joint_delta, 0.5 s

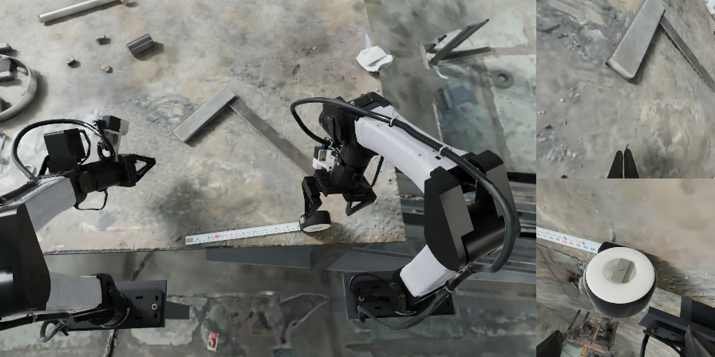R joints 23 100 66 -78 -23 8, 171 -152 89, -47 23 -85, 11 -94 -32, 92. L joints 10 88 32 -5 45 4, 309 233 53, 46 -64 -62, -28 -76 58, 0. Camera -35 -13 881, 34 -2 -94, -4 -100 1

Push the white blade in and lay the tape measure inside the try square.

R504504495505492504500 L497500500499507501500
